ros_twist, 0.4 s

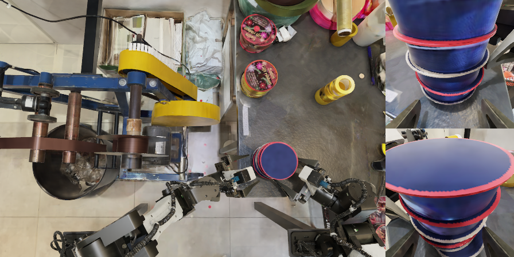R 226 -209 69, 56 77 -32, 81 -59 -1, 77. L 227 -117 39, 33 -91 -24, -94 -33 0, 75. Camera 233 53 843, 14 0 -99, -1 -100 0

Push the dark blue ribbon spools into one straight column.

right_twist: {linear: {x: -0.038, y: -0.020, z: 0.007}, angular: {x: 0.00, y: -0.01, z: 0.15}}
right_gripper: {position: 0.077}
left_twist: {linear: {x: 0.000, y: 0.000, z: 0.000}, angular: {x: 0.00, y: 0.00, z: 0.00}}
left_gripper: {position: 0.074}
